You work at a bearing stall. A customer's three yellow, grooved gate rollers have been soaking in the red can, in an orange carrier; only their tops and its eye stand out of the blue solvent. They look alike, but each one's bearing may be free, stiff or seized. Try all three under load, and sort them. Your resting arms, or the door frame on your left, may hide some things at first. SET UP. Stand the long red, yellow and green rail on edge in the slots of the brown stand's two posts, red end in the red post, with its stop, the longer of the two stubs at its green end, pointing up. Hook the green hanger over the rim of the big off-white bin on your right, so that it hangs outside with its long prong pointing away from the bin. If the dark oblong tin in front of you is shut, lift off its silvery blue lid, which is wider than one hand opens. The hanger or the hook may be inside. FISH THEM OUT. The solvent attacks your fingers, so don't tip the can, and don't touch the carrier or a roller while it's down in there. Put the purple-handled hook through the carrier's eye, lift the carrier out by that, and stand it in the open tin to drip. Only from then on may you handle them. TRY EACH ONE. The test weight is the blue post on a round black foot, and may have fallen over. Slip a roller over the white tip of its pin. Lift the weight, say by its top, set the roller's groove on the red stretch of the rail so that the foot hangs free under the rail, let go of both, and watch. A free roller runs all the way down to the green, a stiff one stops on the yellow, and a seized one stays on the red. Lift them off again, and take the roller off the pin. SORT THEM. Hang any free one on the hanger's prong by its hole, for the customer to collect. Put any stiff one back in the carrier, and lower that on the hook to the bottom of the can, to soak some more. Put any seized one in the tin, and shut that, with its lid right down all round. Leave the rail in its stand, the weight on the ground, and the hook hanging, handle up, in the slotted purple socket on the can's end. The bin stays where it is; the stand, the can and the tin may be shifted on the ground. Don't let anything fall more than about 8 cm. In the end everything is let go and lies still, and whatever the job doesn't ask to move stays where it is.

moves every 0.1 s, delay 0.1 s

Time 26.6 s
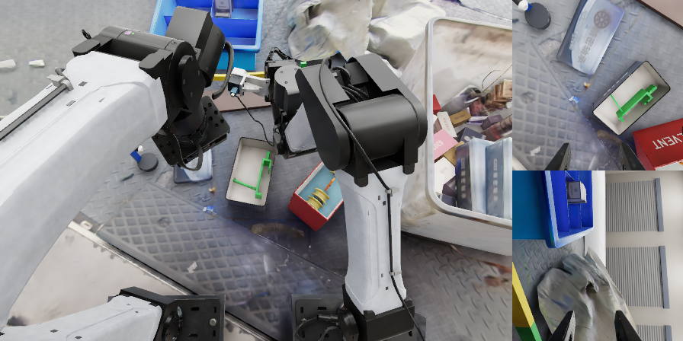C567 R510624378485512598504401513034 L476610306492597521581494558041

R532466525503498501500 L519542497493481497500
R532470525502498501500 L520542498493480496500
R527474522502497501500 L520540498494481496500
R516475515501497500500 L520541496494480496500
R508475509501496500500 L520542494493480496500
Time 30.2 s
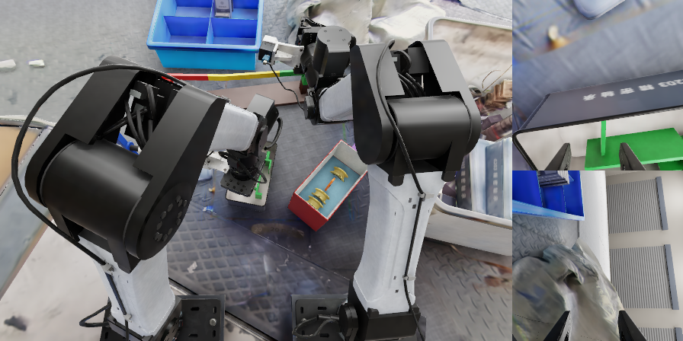C567 R526615390483517597514403519039 L494658304496600496537505593041

R501448507488501523500 L505513513505500497500
R500443504488502523500 L504508512506500497500
R499451498486502523500 L503504509505500497500
R498460494483502523500 L501502506503499498500
R499468488482503523500 L501501506
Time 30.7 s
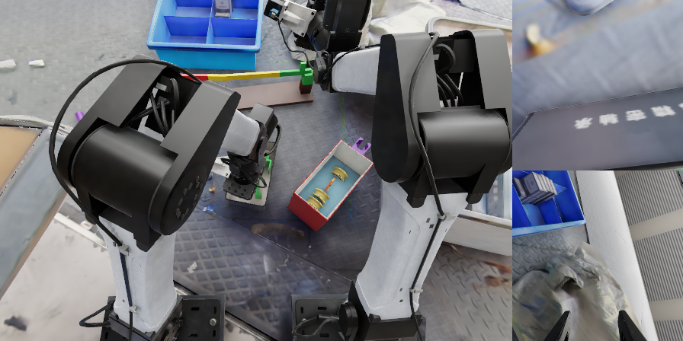C567 R527601393481526595540414532039 L494662305497600498537503593041

R500470483482504523500 L502500506
R500470478483504523500 L501500505
R499469475483505523500 L501500505
R499475470483505523500 L501500504502500499460
R499482464482506522500 L500500503501500499460
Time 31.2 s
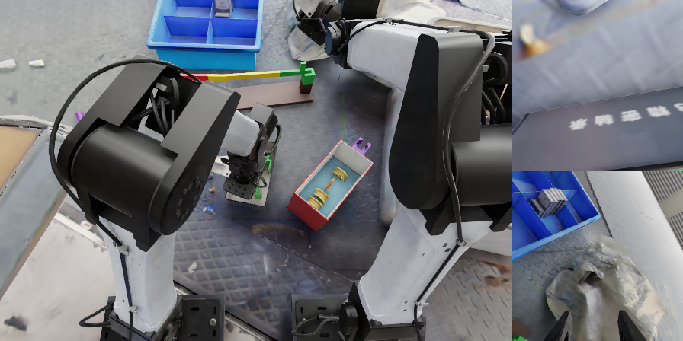C567 R528597388480541589561434544039 L495662306498600500537501593029

R500485460482507522500 L500500501501500500483
R500488457482508522500
R500492455482508522500
R500493454482509522500
R500494457483508520500 L501486496
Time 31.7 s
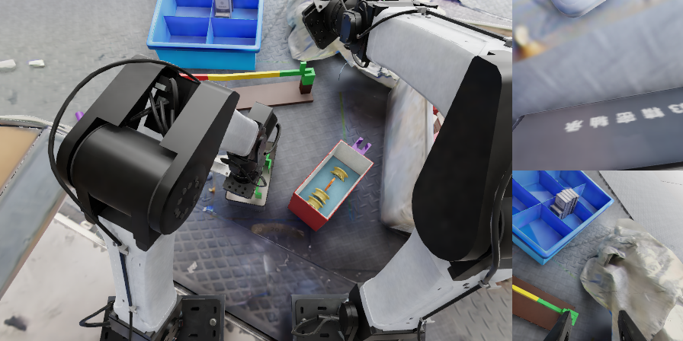C567 R529595374477554581581464547039 L495662307499600500537500593004

R499493460485508518500 L501471493501500499497
R498493465487507515500 L501460490
R498493463486507516500 L502449493504500499497
R498493460486508516500 L503447495504500500497
R499492465488507514500 L501460492
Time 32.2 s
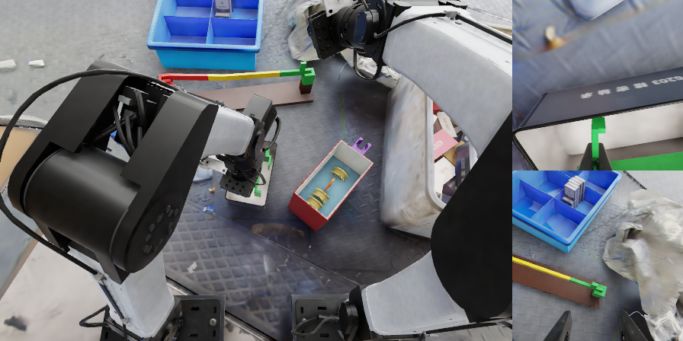C567 R530595364475563574590486542039 L495652306500600503537497593004

R499491465488507513500 L504466503507499503497
R498491465488508514500 L508467518513498503497
R498493467489507512500 L510468524516498503497
R498492463488508513500 L513466532520497503497
R499491461487509515500 L513466536524496503497
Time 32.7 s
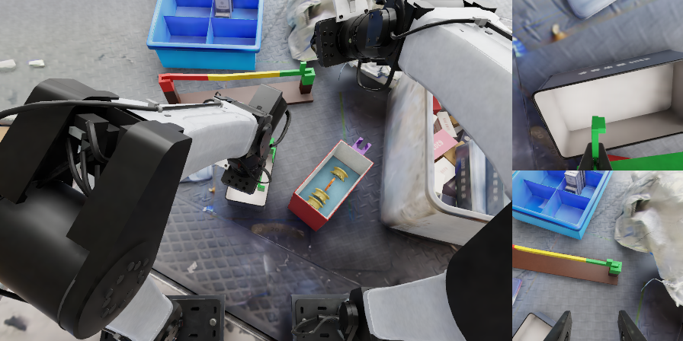C567 R530595354474569568595505532039 L496642306497599511537491592004

R499491458485510516500 L516465539527495503497
R499490457485511516500 L518461541530495503497
R498489471488508512500 L519458542532494502497
R497488484492504508500 L519456542534494502497
R497489492495501505500 L518457541534494502497
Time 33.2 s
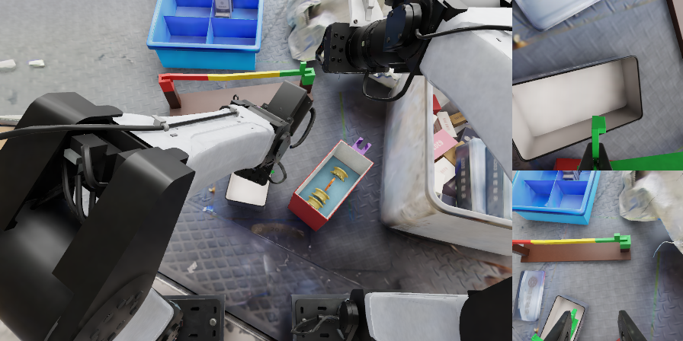C567 R531594344472574561596523517039 L501636314490593534536471589004

R497487496499499503500 L517460539533494503497
R497491496 L516463537532494503497
R497493495 L515466535531494504497
R498493495 L515467533531494504497
R498493495 L515470530531495505497
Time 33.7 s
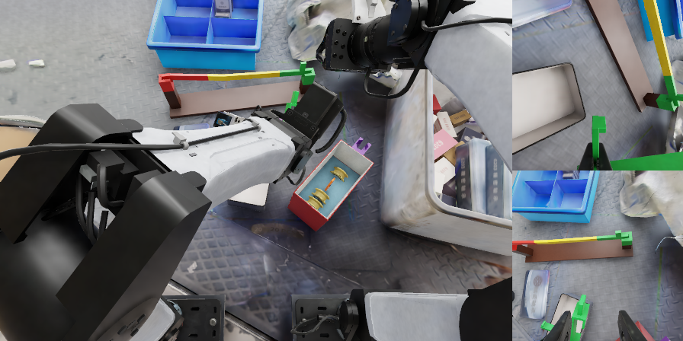C567 R531592343471575560596525515039 L508627325484577562536446576004

R498492496 L510474523524496504497
R498492498 L509474521523496502497
R499494499 L508473520522495502497
R499495499 L510475519521496501497
R500496499 L509478515517497501497
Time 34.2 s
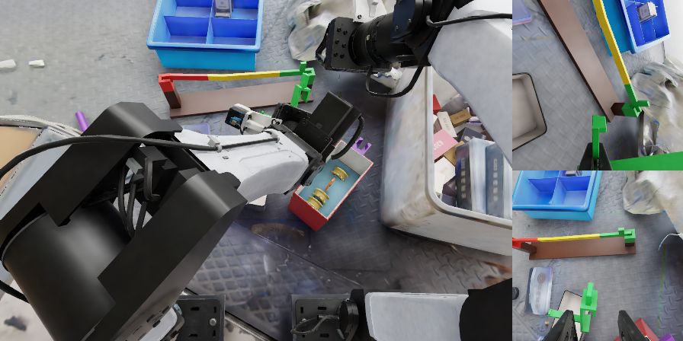C567 R531592342469575558595527516039 L512622331479557579537430561004

R500496500 L508479514516497501497
R500496500 L507480513516497501497
R500496500 L507482511515497501497
R500497500 L508483511515497500497
R500498500 L508482511515497500497
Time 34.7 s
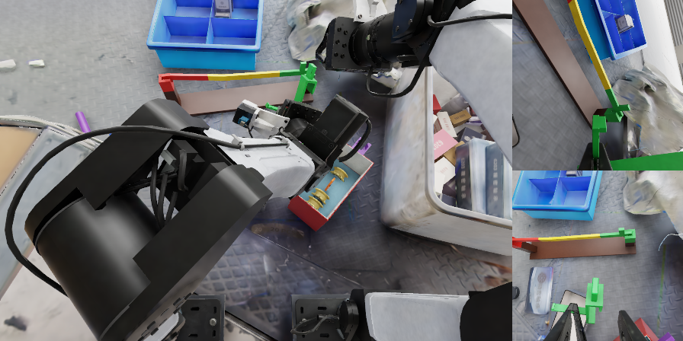C567 R531591342469575559595527516039 L514620335476546585537423552004

L507482510514498499497
L505484507511498500497
L504485504508498499497
L504486503506499499497
L504488502505499499497
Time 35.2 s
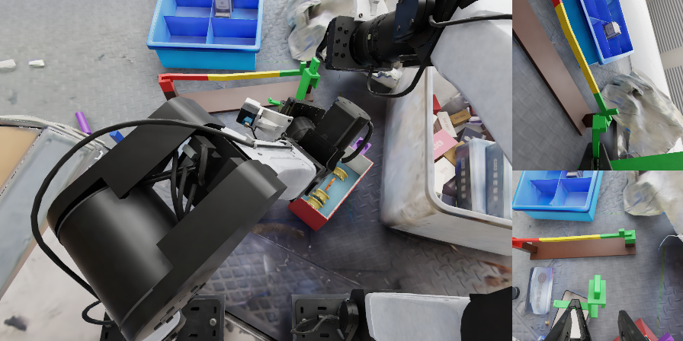C567 R531591342469575559595527516039 L515618337475540588536419547004

L504489502505499499497
L503490502504499500497
L502493502503499500497
L501495502
L501496502
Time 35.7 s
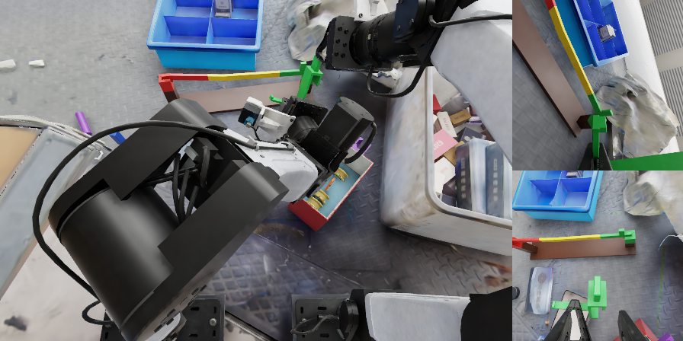C567 R531591342469575559595527516040 L515616337474536590536418544004

L502498501
L502498501
L502498501
L502499501
hold
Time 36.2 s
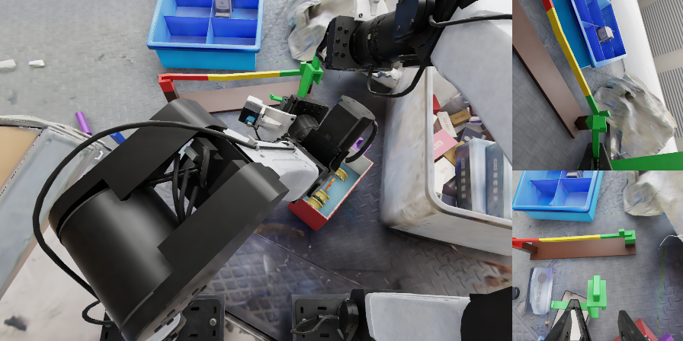C567 R531591342469575559595527516040 L515615337474536590536417543004

hold
hold
L499502499
L499502499
L499502499
L500502499
L500502499
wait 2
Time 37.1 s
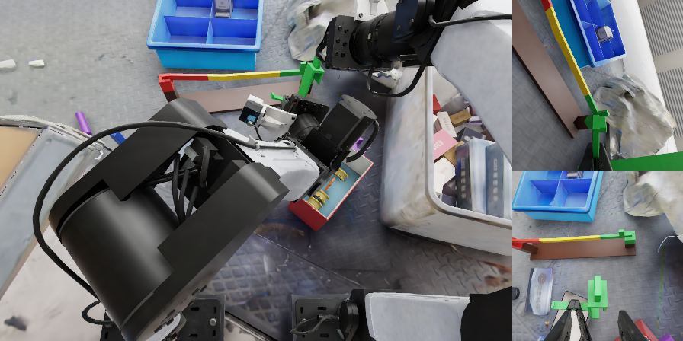C567 R531591342469575559595527516040 L516615337474536590536417543004

hold
R497511510498501500500
R494521521
R494523523
R494521522
R495512515
R496507511
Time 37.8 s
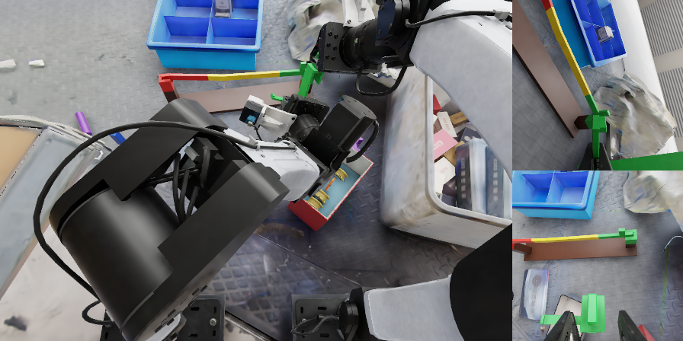C567 R530597346470576557595526516040 L516615337474536590536417543004

R497505508
R497507506
R498509503
R498510502
R498511501
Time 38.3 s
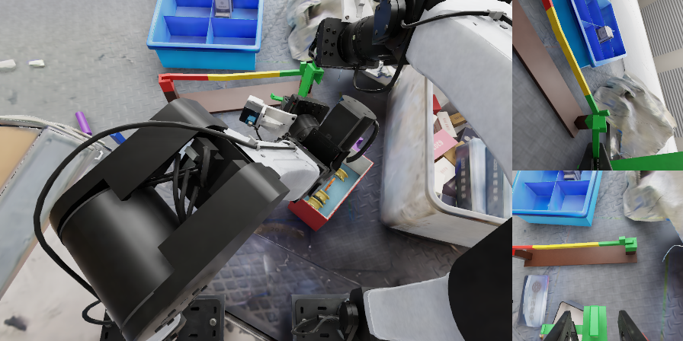C567 R529596349470574560595526516040 L516615337474536590536417543004

R498511501
R499510501498501501461
R500508500499501501461
R500505499499500500483
R500502500500499500494
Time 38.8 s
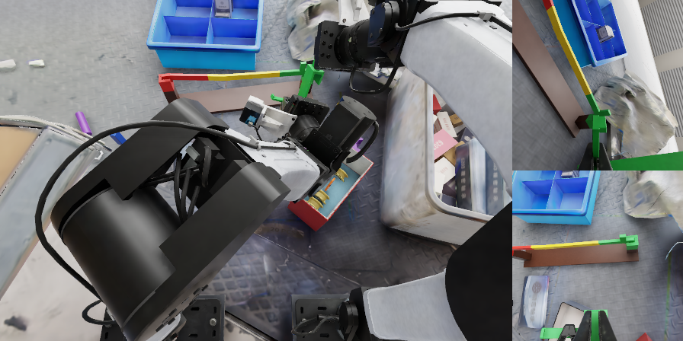C567 R529599349470575559595527514007 L516616337474536590536418544004

R500501500500499500494 L499498501
R500501500500499500494 L499498501
L499498501501500499537
L499498501501500499537
L500498500500500499525
hold
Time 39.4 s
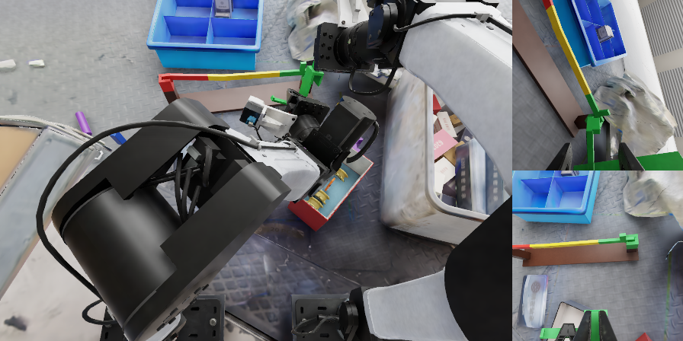C567 R529599349470575558595527515007 L516616337474536590535417543040

R499498500
R499498500
R499498500 L499495485
R499498500 L498490471
R500498500 L497485459
L497483465502499499500
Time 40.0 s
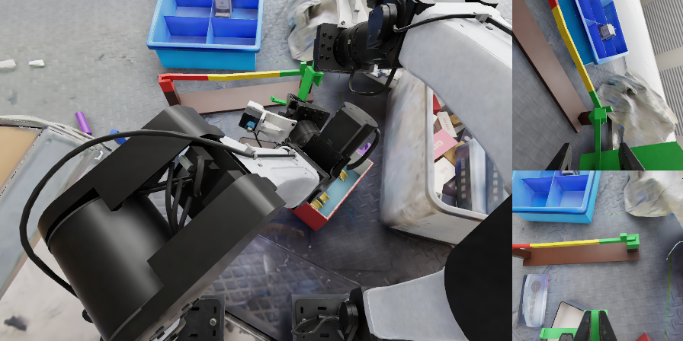C567 R528599349469575558595527515008 L517614331477537590536417544040

R514492503504504498494 L489490479499498504500
R527486506507507496494 L482499490495499509500
R539480508510510494494 L477504494491500513500
R538477508511509493494 L479503496492500512500
R539473508513510492494 L481501496490502513500
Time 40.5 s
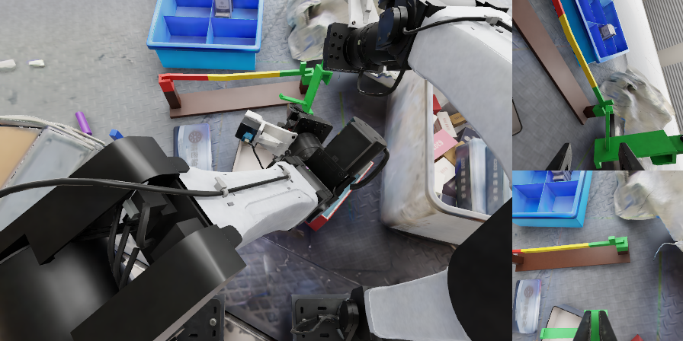C567 R536598351475573563597524510008 L514611325475539588540421546040

R541473509513511492494 L483500494489504514500
R547474509514513491494 L482498494487505515500
R538478507511511492494 L486497496490505512500
R538478506512511492494 L486496496490505512500
R540475507513512492494 L486495496489506513500
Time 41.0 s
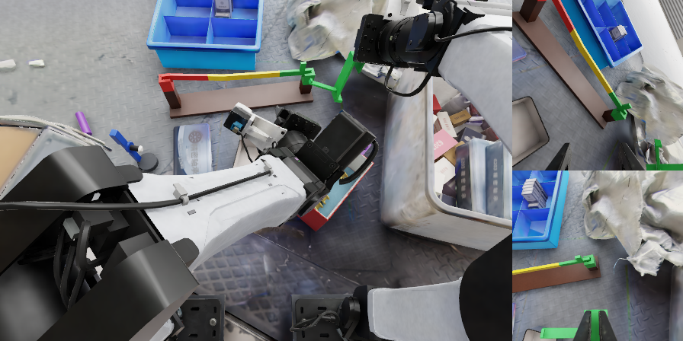C567 R550594353488567573599517501008 L508611323473546584552433553040

R544474507513513492494 L485492496488506513500
R550473507514514491494 L484490497488507513500
R551474507514515490494 L484488497487508513500
R547476506513514491494 L484490496488508513500
R547484505512512492494 L481491495485509514500
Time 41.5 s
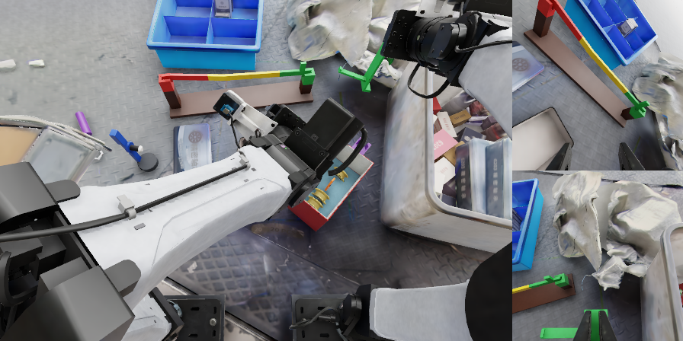C567 R564591356503560580599511489008 L503609322472553580563448557040

R548491504511511493494 L478492493483510515500
R536496502508508494494 L482494494486509512500
R531498500506506496494 L481493492485510512500
R527499498505503497494 L480494491483512513500
R521502496504502498494 L475492491480514514494
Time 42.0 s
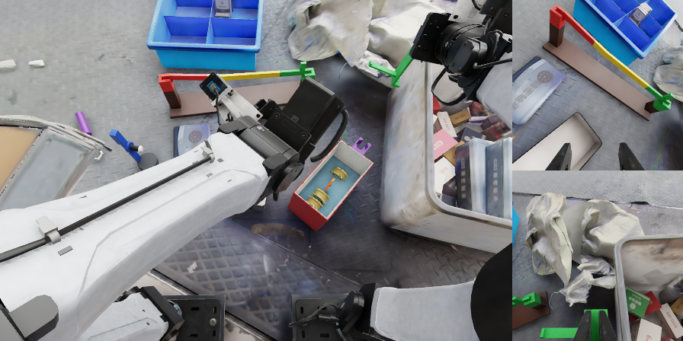C567 R579590355514551585598507479008 L494608319471564571576470558040

R516505496503501498494 L473490490479515514494
R507502499 L473490488478517513500
R503498502 L473492486477518512500
R503495503 L473493486477520511500
R503496503 L474492486477521509500
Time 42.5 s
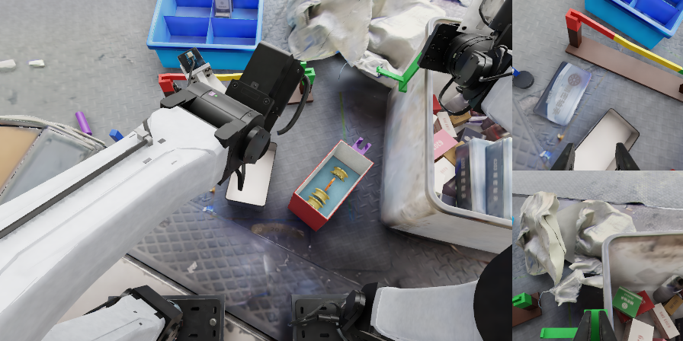C567 R583592354515550585598507479008 L482604316471576558587494550034

R503497502 L475495488476522507500
R503497502 L476497490476523506500
R503498501 L478499494476524504500
R503499501 L479502497475525502500
R502500500 L480502503476526500500
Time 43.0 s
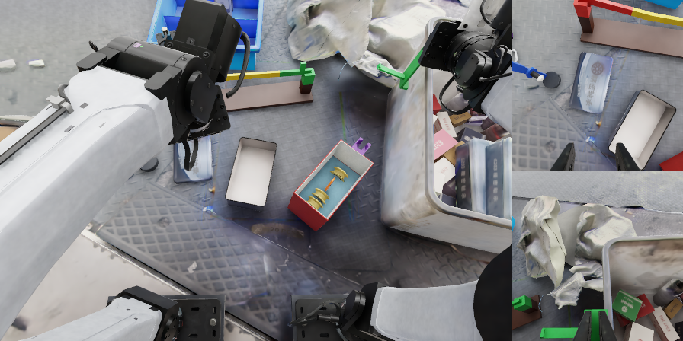C567 R583591354515549586598506479008 L471602315478588542595510530034

R502500500 L480501507476527497500
R502500500 L482499511479527495500
R502500500 L485498513482526493500
L491500509486522494500
L495501507489519494500
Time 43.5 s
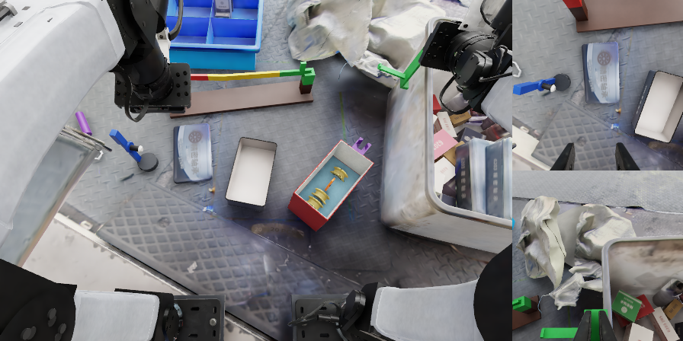C567 R583591354515549586598506479008 L461601321488596526599510506034

L498501506491516495500
L498501508493513495500
L497501508495510495500
L498501506495508495500
L498500506496507496500
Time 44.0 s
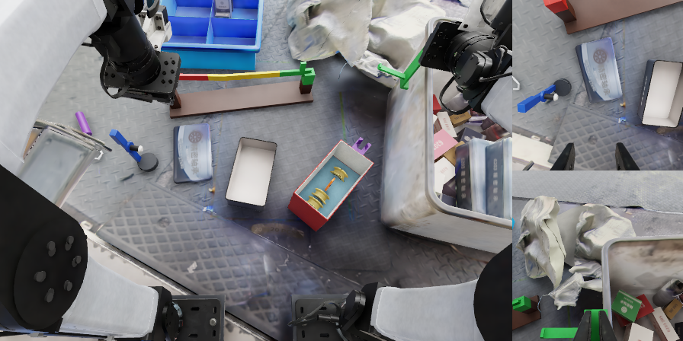C567 R583591354515549586598506479008 L458601325497598519599505489034

L498500507496506496500
L498501506496506496500
L498502505497505496500
L499502502497504497500
L501502501498502497500
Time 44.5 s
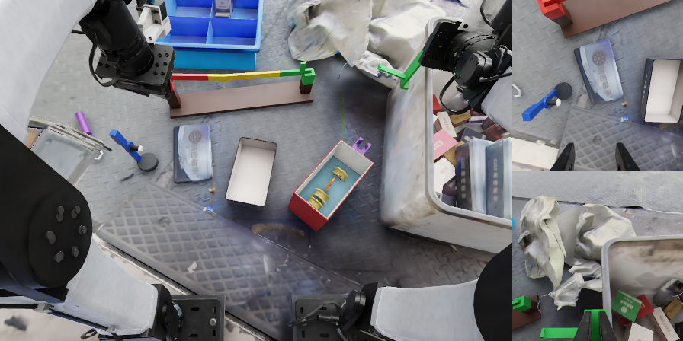C567 R583591354515549586598506479008 L456600328500599517599503483034

L502501501498502498500
L501501501
L501501501
L501502502
L501502501
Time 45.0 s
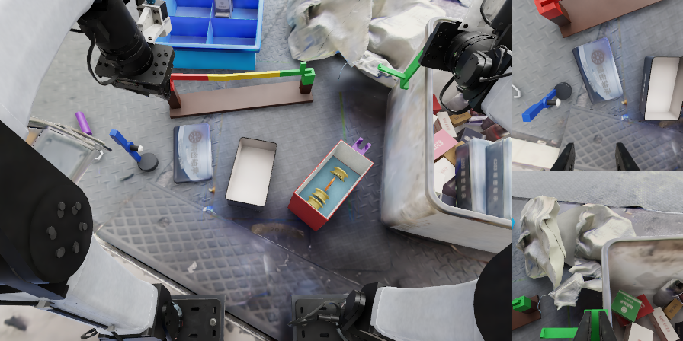C567 R583591354515549586598506479008 L457600328501599516598502482034

hold
hold
hold
hold
hold
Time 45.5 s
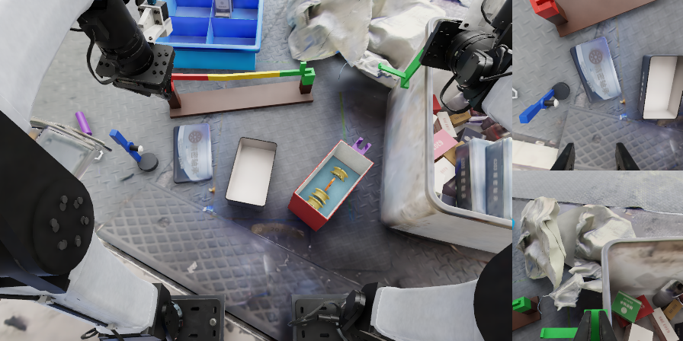C567 R583591354516549586598506479008 L457601328502599515598501482034

hold
R505500497
R510500495502500500494
R509500495
R504500497
R497501500
R497501500
R497501499
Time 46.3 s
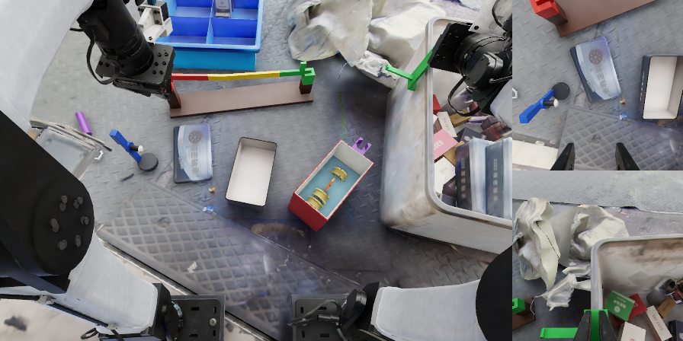C567 R587591353517548586597506477008 L457601328502599515598501482034

R497501499
R497507499
R497511500500499499494
R497512501
R498511502499500498494
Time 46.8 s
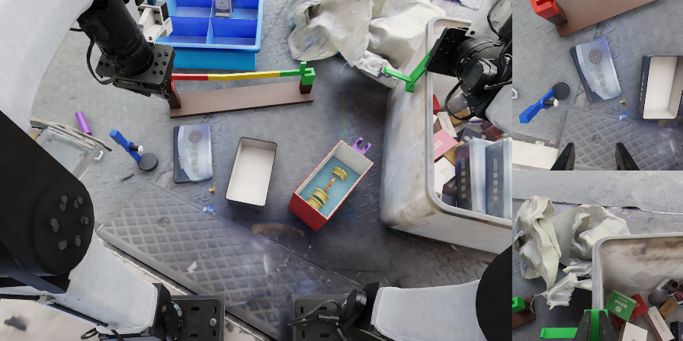C567 R586593353516547587597506478008 L457601328502599515598501482034

R498509502
R499511501
R499513500
R498515500499501498494
R498514500
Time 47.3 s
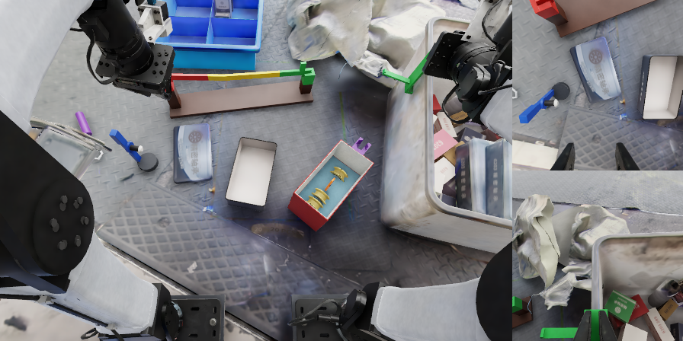C567 R586595353517547587598505479008 L457601328502599515598501482034

R498510501
R498505502
R498504502
R498505501
R498506500
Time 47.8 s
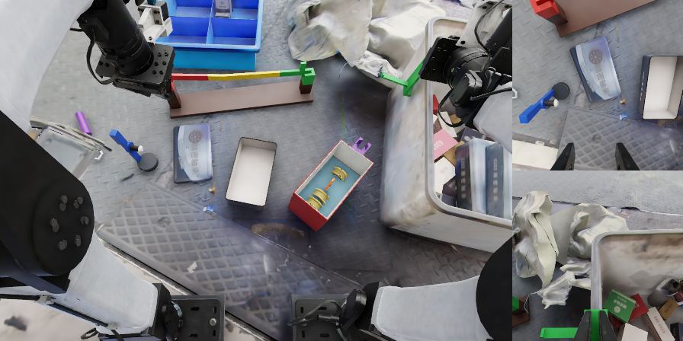C567 R586596353518546587598504478008 L457601328502599515598501482034

R499505499
R500503499
hold
hold
hold
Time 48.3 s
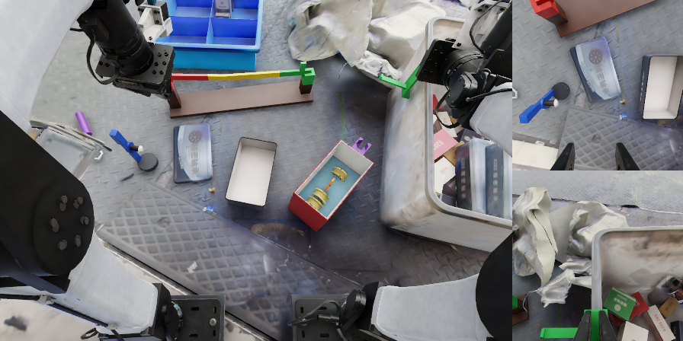C567 R586598353518547586597503478008 L457601328502599515598501482034

R500500500500499500528 L486507497496500501500
R500500500500499500528 L473513494492500502500
R500500500500500500521 L462519491488500503500
L471516490489501503500
L473515489488503503500
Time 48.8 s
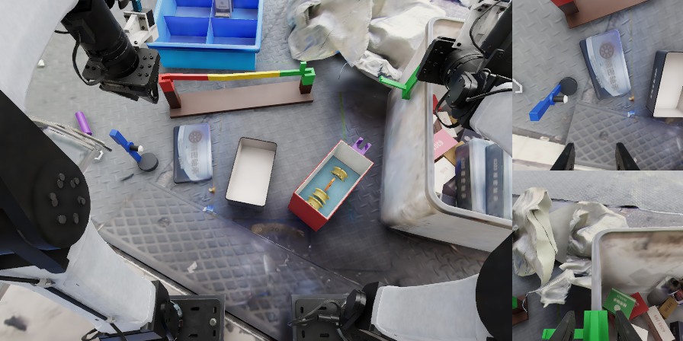C567 R586597353518547586597503478034 L448605328501600509599501484034

L471514489488503503500
L467515489487503503500
R495492488499500500506 L463517487485502503500
R491484477499500500506 L464517486484503503500
R487476467 L465516486484504502500
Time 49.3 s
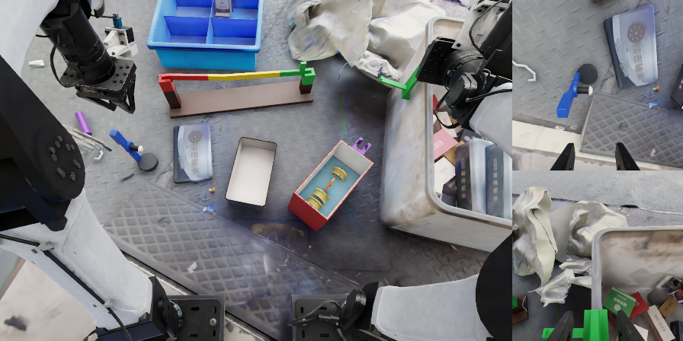C567 R585598351518548586597503478040 L433612327498600495599502485034

R478480472492500502500 L471523491486503501500
R471494480484500504500 L476530496488503500500
R475507488483500505500 L488524497491503500500
R473506490478501506500 L497513495493503500500
R472499489475502506500 L501501495496502500500
